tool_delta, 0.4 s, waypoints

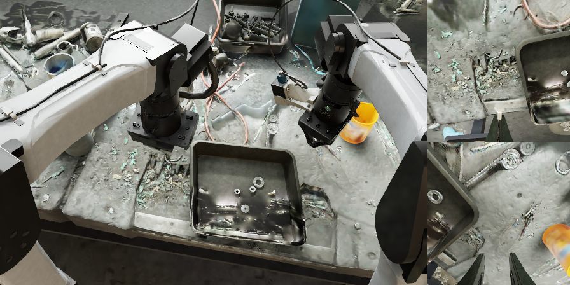R 215 604 340, 2 100 -3, 64 1 77, 29. L -67 583 302, 0 100 -1, 96 0 -28, 3. Camera 707, 2 88 47, 100 -3 0

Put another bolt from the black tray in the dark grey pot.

R558362513503506553494 L498331489507508556497
